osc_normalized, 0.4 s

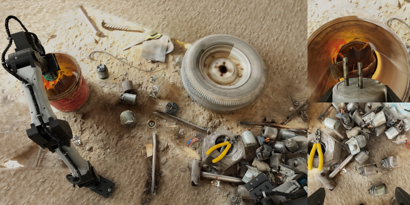R 217 -385 327, 41 -23 -88, -48 -87 0, 94. L 317 541 282, 35 32 -88, 72 -69 4, 61. Camera 50 -70 1072, 36 17 -92, 43 -90 0

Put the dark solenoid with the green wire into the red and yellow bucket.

[0.000, 0.000, 0.000, 0.000, 0.000, 0.000, -1.00, 0.062, -0.002, -0.434, -0.206, 0.021, -0.027, 0.58]
